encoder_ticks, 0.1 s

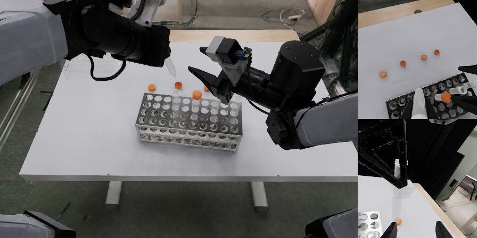R joints 14 88 26 61 -41 -27, 341 -28 204, 57 82 -1, 74 -51 44, 45. L joints -24 78 65 -31 9 -5, 347 46 223, 59 -42 -69, -45 -88 16, 15. Camera -56 14 549, 59 0 -81, 0 -100 0
2212,3048,2341,2742,1583,1740,45,1774,2934,2782,1697,2147,1991,15

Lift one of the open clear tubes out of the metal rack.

2212,3048,2341,2742,1583,1740,45,1761,2911,2770,1757,2172,1975,0
